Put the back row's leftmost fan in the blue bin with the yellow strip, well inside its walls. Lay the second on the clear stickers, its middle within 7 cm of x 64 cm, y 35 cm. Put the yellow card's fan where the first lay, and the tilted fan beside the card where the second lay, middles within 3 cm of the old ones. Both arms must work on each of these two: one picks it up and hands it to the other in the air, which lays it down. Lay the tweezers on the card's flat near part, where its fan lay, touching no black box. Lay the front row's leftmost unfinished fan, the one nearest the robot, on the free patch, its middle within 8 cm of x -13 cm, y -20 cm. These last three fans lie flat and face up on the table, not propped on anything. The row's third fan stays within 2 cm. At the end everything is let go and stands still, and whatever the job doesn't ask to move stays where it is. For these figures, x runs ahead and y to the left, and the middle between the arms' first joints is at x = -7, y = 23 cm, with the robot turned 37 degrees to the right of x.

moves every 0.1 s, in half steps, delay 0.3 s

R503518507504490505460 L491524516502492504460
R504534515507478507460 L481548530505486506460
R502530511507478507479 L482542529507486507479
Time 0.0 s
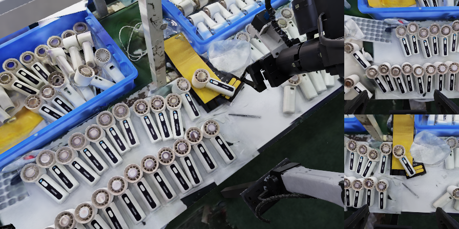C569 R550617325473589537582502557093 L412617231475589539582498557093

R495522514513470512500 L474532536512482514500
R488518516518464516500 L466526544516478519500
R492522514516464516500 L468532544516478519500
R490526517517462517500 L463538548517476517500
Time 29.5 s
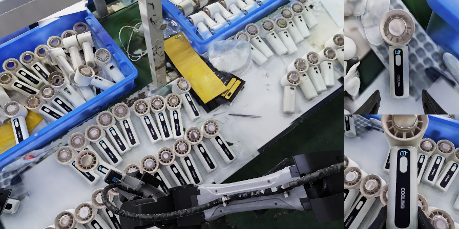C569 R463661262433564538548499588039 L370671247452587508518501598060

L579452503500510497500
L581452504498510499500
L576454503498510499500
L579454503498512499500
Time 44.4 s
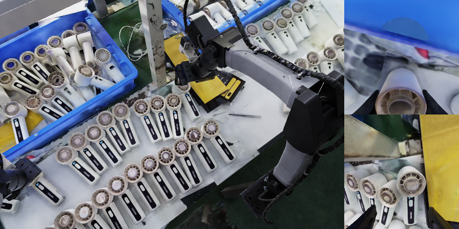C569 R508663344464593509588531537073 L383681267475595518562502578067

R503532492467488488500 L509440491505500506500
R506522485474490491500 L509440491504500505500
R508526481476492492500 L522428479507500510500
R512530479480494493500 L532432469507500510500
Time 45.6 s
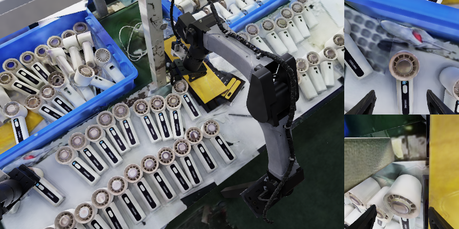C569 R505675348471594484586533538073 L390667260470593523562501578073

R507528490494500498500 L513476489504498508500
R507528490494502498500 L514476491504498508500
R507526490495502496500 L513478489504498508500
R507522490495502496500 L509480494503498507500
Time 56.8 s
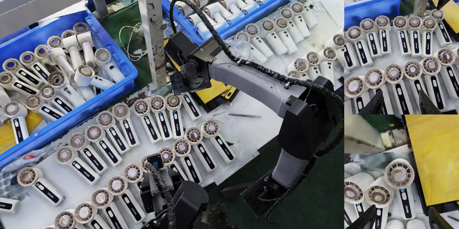C569 R509666338490597521596503528073 L489652268478568570596503528052

R488496513
R488496513
R488496513
R489496512
R493498507
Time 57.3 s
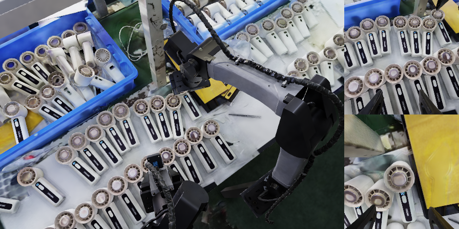C569 R509666339490597522596504528073 L489652268478568570596503528052

R496500502
hold
hold
hold
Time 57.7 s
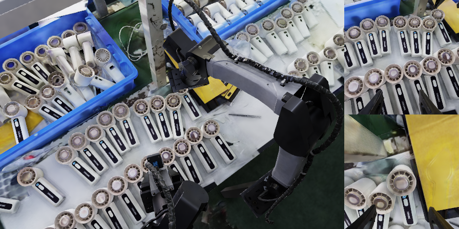C569 R508666341488597522596505528073 L489652268478568570596503528052

R496508505491498496500
R496518509483494493500
R496526512474492489500
R504534501467492484500
R506536495463490483500
R491552516468492487500
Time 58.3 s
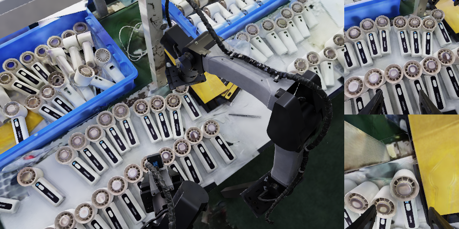C569 R505667344488597520595506530073 L489652268478568570596503528052

R479574539479494495500
R468596558489498502500
R459612574495500506500
R458614578498502506500
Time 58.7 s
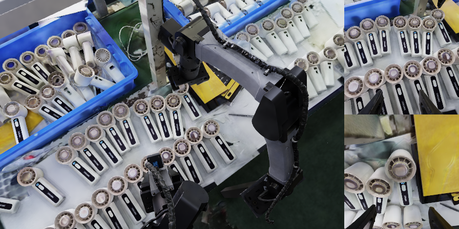C569 R510663337500600499594500534073 L489652268478568570596503528052

R460614580498502506500
R460614580498502506500
R460614580
R460614580
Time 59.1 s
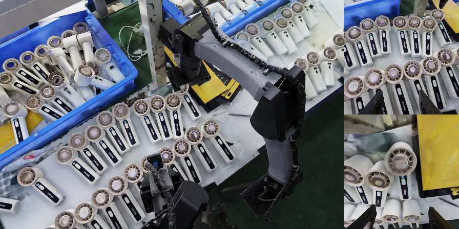C569 R510662335501600496593500536073 L489652268478568570596503528052

R460614580
R460614580
R460614580
R460614580
R460614580
R460614580
R460614580
R460614580
R500500500500500500500
hold
R500492500
R500492500
R503494502504500508500
R508500503506498516500
R510506510508498523500
R509498514510498524500
R498486516512496524500
R493486513510494520500
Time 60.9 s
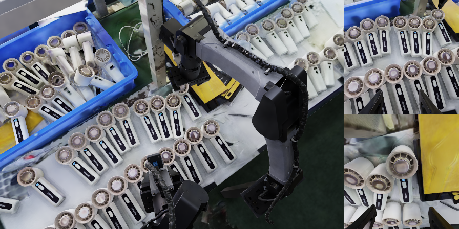C569 R511665336497600496593504536073 L489652268478568570596503528052

R494490508507494517500
R498492506505496513500
R501492506505498513500
R501488506505498513500
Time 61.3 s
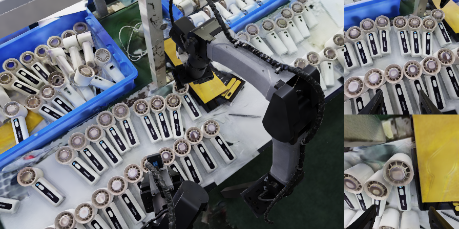C569 R511666340487599501592511537073 L489652268478568570596503528052

R501486498503498510500
R502484494503498507500
R503484490
R504484488
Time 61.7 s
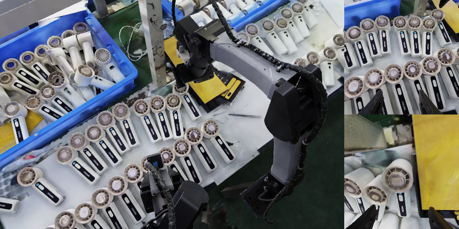C569 R511667343483598502592515537073 L489652268478568570596503528052

R505484486
R505484486
R505486486
R504490491
